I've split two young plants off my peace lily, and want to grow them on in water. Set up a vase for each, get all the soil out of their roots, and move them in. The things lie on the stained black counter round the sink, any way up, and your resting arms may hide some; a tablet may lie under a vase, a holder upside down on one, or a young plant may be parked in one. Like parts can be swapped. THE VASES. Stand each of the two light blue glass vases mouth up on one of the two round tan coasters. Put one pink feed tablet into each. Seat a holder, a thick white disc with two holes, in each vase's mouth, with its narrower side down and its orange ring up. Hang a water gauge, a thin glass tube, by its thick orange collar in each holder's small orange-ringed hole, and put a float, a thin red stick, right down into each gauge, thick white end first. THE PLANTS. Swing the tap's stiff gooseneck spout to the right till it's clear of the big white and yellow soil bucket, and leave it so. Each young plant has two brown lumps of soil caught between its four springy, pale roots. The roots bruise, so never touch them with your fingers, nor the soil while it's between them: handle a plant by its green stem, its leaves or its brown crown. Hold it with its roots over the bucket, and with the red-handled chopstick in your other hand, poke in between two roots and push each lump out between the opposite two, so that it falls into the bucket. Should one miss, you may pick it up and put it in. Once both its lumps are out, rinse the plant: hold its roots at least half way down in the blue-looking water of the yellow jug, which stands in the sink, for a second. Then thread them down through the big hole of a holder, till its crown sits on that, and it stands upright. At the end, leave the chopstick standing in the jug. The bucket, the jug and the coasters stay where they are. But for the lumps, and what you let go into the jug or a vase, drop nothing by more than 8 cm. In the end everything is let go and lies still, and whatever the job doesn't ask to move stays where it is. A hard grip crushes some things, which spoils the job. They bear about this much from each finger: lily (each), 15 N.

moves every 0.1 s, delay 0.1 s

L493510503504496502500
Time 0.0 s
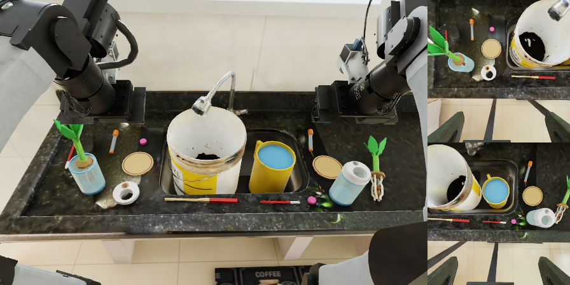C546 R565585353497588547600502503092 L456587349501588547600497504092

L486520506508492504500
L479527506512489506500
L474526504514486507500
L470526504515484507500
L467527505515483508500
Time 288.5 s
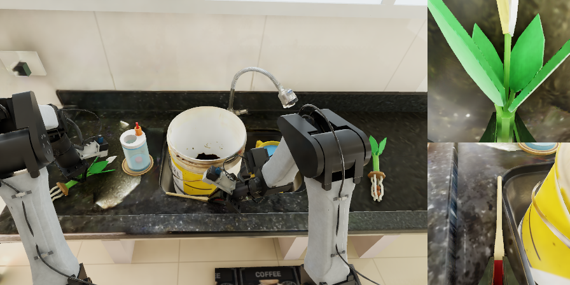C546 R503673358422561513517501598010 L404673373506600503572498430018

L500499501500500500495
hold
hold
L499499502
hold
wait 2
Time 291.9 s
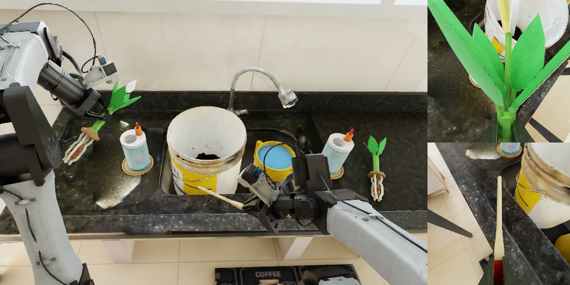C546 R525642333436567537552502586010 L438613381552584519566475429016

R506477497501509502490 L538445500510497482500
R505474499501510502490 L538445499510497481500
R503471503503510502490 L536447499510497482500
R502466508504511502490 L537448501510497481500
R501465509503512502490 L539449501510497480500
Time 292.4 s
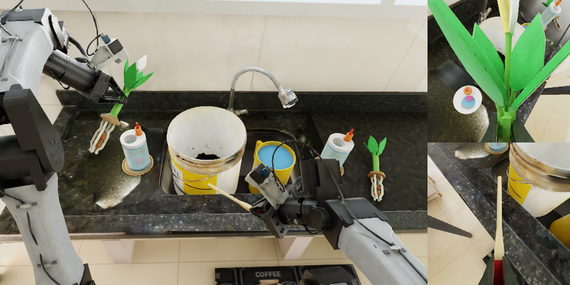C546 R528638330443570544563503577010 L451600384567570527562469428016

R500467508503511503490 L536456498507498481500
R499467513503513502490 L538465498504498479500
R498467516502515502490 L540470501504498477500
R498470515502512502490 L532477497501498481500
R497473521501514502490 L533484496498499481500
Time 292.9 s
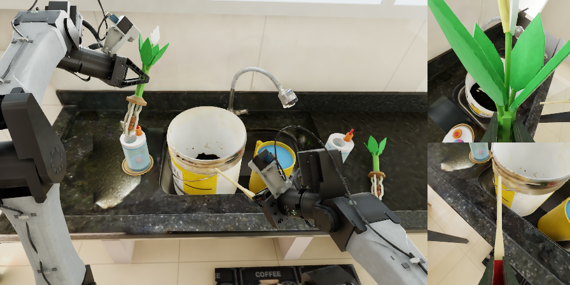C546 R529629333452570553575501566010 L465589390579549537556468424016

R494473526501515502490 L533489502500499480500
R494475523502512502490 L527492497498499484500
R493476527503512503490 L527501496494499484500
R491478531503512502490 L526503503497499484500
R489476530504510503490 L525503501496499486500
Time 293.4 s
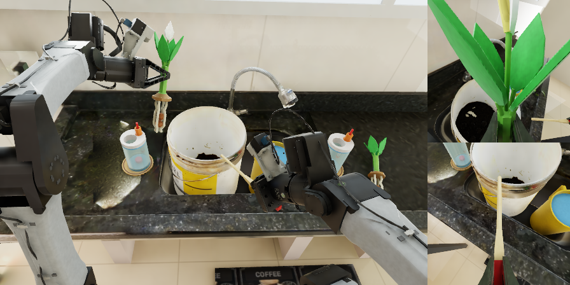C546 R528626341462572558584501553010 L477589397586530541550465421016

R491483526503508503490 L524512501493500486500
R491487524504506503490 L522517506495499487500
R489487524504505503490 L523526510494499487500
R488491521504503503490 L523539514490499488500
R488493520504501503490 L522545517488499488500
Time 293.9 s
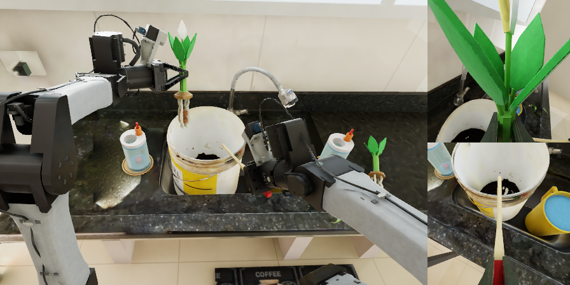C546 R526627350470574560590501544010 L488592402590512541543466416016

R488494518504500503490 L518541517489498489500
R489494513504499503490 L511530512490497492500
R489493510504499503490 L508524510491496494500
R490495508503498503490 L507518510495496494500
R491498507502498502490 L507518511496496495500
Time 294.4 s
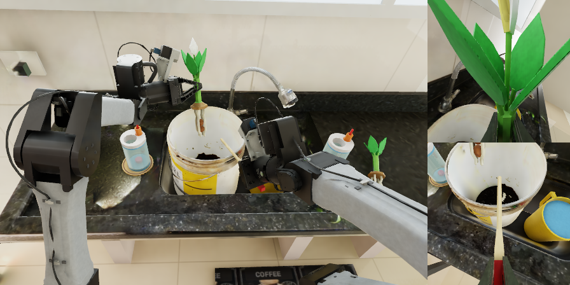C546 R524628355471572563591500542010 L496603408592503539536458417016

R492499506501498502490 L506520510495496496500
R492499505501498502490 L504515510496496496500
R492498504502498502490 L502507509498496496500
R492498504502498502490 L501505509499496497500
R493499503501497502490 L501503509499496497500
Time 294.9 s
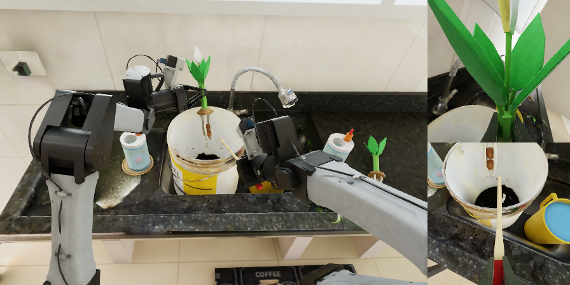C546 R523630357471572564591500541010 L499610410592500539535454418016

R493501502500497502490 L502501509500496497500
R493500502501497502490 L502499509501496497500
R493499502501497502490 L500497508501496498500
R493499500501497502490 L498495507501496498500
R494499500501497502490 L497493506501496499500
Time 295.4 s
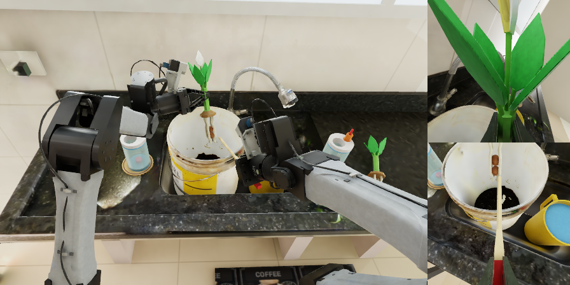C546 R523630358471572564591500541010 L501613411592499539534453419016

R494498500501497502490 L497493506501496499500
R493497500501497502490 L497494506501496499500
R494498500500498502490 L497494505501496499500
R495498500 L498494504501497499500
R496498499 L498495503
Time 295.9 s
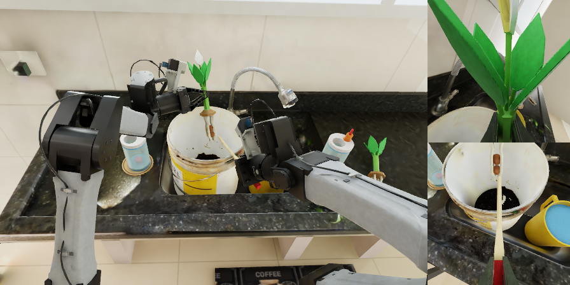C546 R523630358471571564591500542010 L501613412591498541536452420016

R496498500 L499496501
R497498500 L499496500
R499498501 L500497500
R500498501 L500498499
R500498501 L500498499
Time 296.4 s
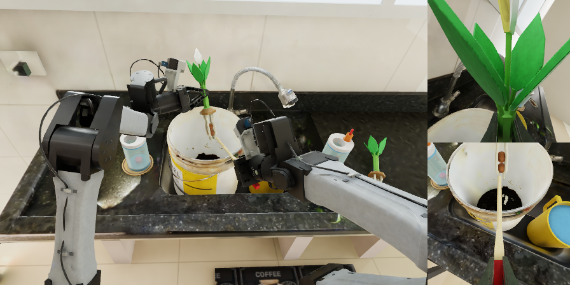C546 R521630358469571563590501543010 L500612413590497543536453420016

R500498501 L500498499
R500498501
R501498501
R500498501
R500498501
R500498501
R500498501
R500498501
R499500506502500500490
R498503511
R498503509
R499505508501500500490
R499501510
R499503510502501500490
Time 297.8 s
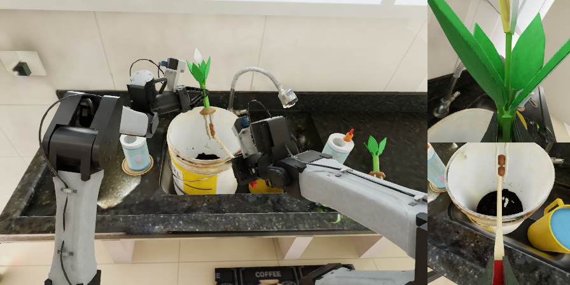C546 R520631361468570564590501543010 L500612413590497543536453420016

R500503507
R500502507
R500501508502501500490
R499502509
R500502509
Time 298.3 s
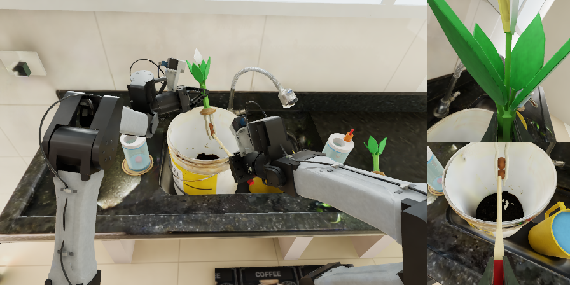C546 R519633363468569565590501543010 L500612413590497543536453420016

R501501506
R501499504
R501497504
R502497504
R502497504
R501498503
R501498502
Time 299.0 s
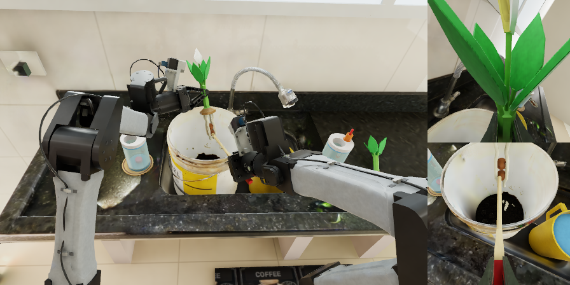C546 R518634364468569565590501543010 L500612413590497543536453420016

R501499502
R502500501
R502500501
hold
hold
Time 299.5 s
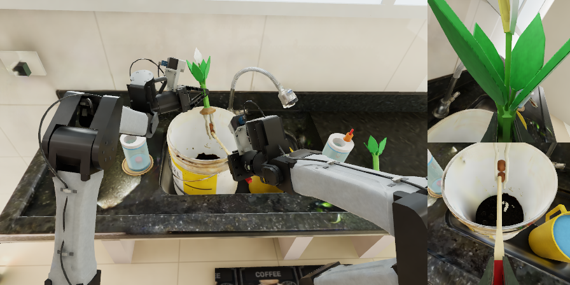C546 R518633365468568566590501543010 L500611413590497543536453420016

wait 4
L500501500497500498500
L500501500493500497500
L500502500490501496500
L500503500488501495500
L500502500487501494500
L500503500486501494500
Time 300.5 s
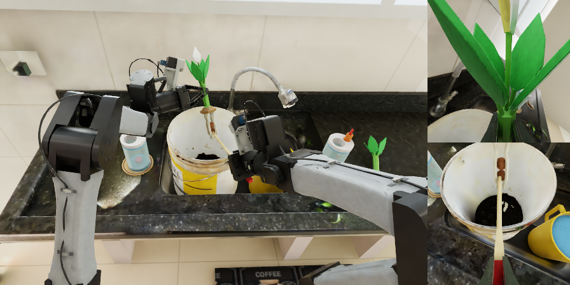C546 R519633365468568566590501543010 L500611413590496543535447423016

L500503499485501494500
L500503499485502494500
L500503499485502494500
L501502499485502494500
R499501499 L501502498487502494500
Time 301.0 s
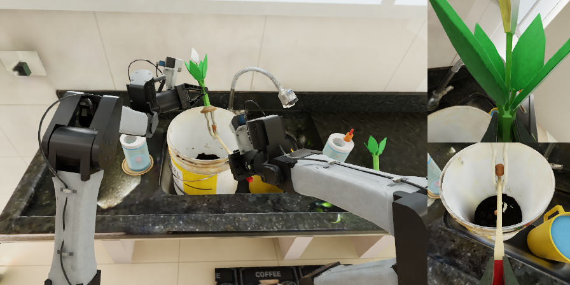C546 R519633365469568567591501542010 L500611414589496545532436430016

R499502498 L502502497489503495500
R499503498 L503502496498503500500
R499503498 L504502496506503504508
R500503498 L504502495512503507500
R500503498 L504502496518502510500
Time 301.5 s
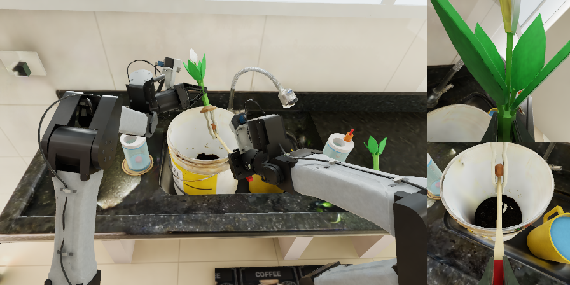C546 R519633366468567567591501542010 L499611414589497545532435431016

R500503498 L503502497521502511500
R500503498 L503502497523501512500
R500503499 L503502498517501509500
R500503499 L502502498511501506500
R500502499 L502502498505501503500
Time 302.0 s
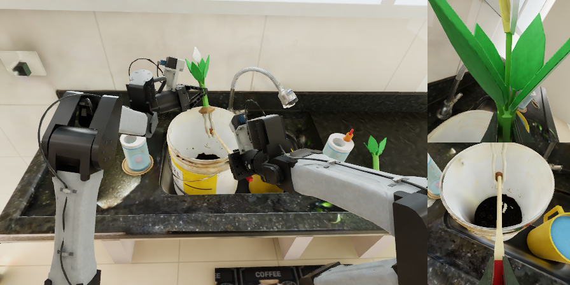C546 R519633365469568567591501542010 L500611414590497544538456419016

L502502498503501502500
L502502498
L502502498
L502502498
L502502499
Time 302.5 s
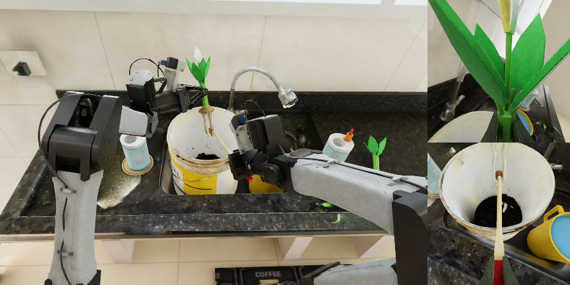C546 R519633365469568566591501542010 L500611414590497544539459417016

L501502499
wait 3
L500501500496500498500
L500502500492501497500
L500502500489501495500
L500501500488501494500
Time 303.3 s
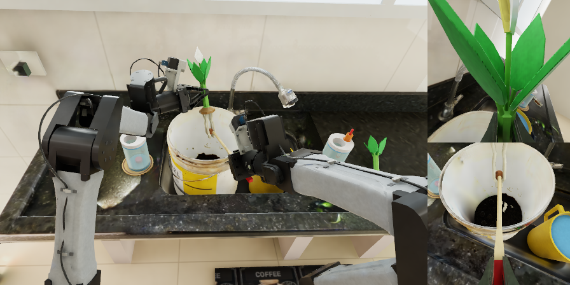C546 R519633365469568566591501542010 L500611413590497543538458418016

L499501501487500494500
L499501501487500494500
L499501501487500494500
L499501501486500493500
L499500501485500493500
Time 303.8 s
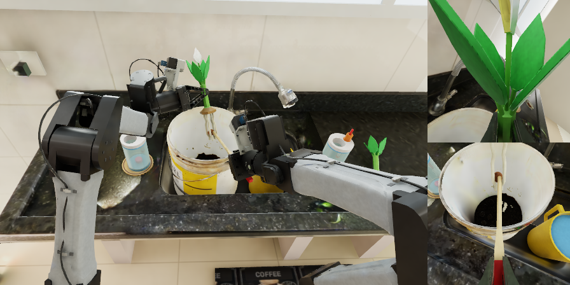C546 R519633365469568566591501542010 L500611413590497543535446423016

L499501501485500493500
L499500501485500493500
L500500501484501492500
L500500501487501494500
L500500500491501496500
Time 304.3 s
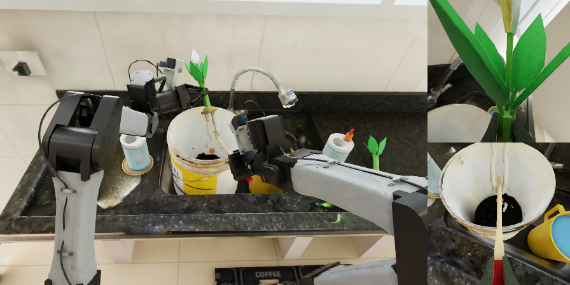C546 R519633365468568566591501542010 L500611413590497543531435431016

L500500500499501500500
L500500500506501503500
L500500500513500506500
L500500500518500509500
L500500501521499510500
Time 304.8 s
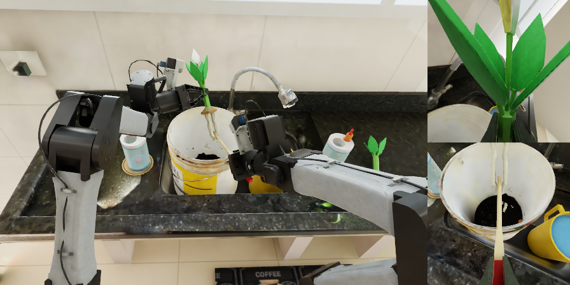C546 R519633365468568566591501542010 L500612413590497543533439428016

L500500501523499511500
L499500501517499508500
L499500501510500505500
L500500501505500502500
hold
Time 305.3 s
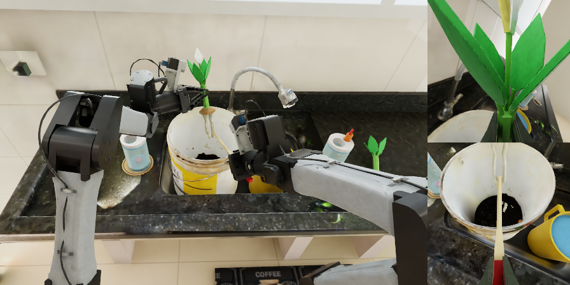C546 R519633365468568566591501542010 L500612413590497543538458417016

hold
hold
R512492498499503500490
R525483497498507501490
R532471500499511502490
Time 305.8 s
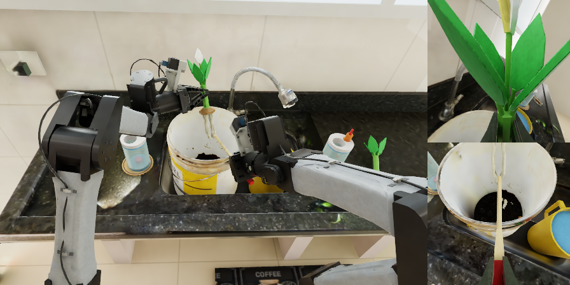C546 R521635363471572564591501541010 L500612413590497543538460417016

R538455504502514503490 L516484498503494502500
R542445507503516504490 L532468494504488504500
R542446508504516505490 L541459491506484506500
R537451508504514505490 L538456493510482506500
R533459505503512504490 L527466499509480506500
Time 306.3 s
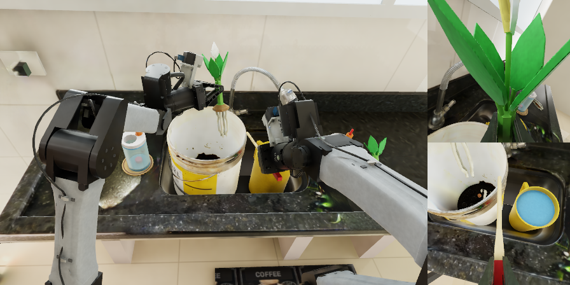C546 R540625361485577562598502521010 L513603408588500547543464417016

R521467505504508504490 L512488506504482504500
R523467505504509503490 L513497507503481505500
R529466503502511503490 L520498504503480505500
R535464504503513502490 L527494499504479506500
R537465504503513502490 L532494496505479506500
